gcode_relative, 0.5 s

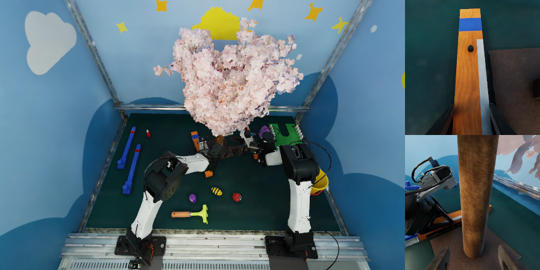R 466 -97 93, 30 95 -7, 95 -30 4, 56. L 438 61 29, 74 23 -64, 30 -95 1, 36. Camera -126 62 870, 64 0 -77, 1 -100 1

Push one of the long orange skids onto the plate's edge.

T1 G91 G1 X8.2 Y29.1 Z-2.5 A0.2 B-0.5 C0.8 S57.3
T2 G91 G1 X0.6 Y-0.4 Z0.3 A0.0 B0.0 C0.0 S0.0
